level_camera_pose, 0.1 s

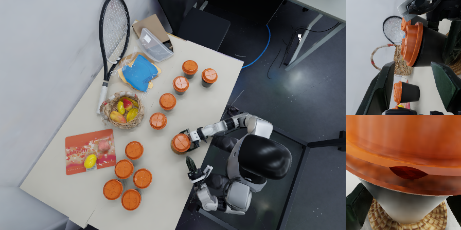R 43 920 90, -90 19 -39, -39 2 92, 81. L 80 847 16, -37 7 93, 22 98 1, 45. Camera 955, 0 96 27, 100 0 0
R511730272410519461461502592081 L520712254463507593522598501045

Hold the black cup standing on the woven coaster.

R512730273410519461461503592082 L520713253463509592540592507055
